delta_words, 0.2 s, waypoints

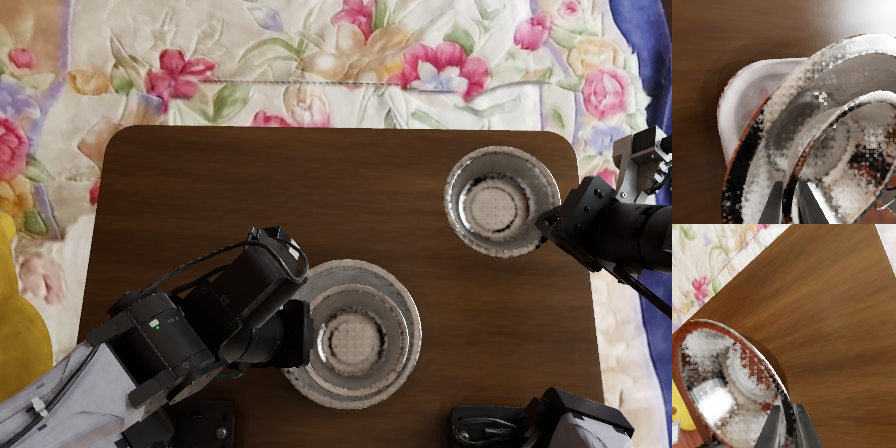R 232 585 171, -32 88 36, 79 46 -42, 11. L -41 656 56, 45 89 5, 89 -45 -2, 11. Camera 719, -1 96 28, 100 1 0

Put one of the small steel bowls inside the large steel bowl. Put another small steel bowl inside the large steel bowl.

R left 30 down 3 near 29 tipnear 3 ccw 3 close 11 L right 1 down 4 away 7 tipaway 2 ccw 2 close 11
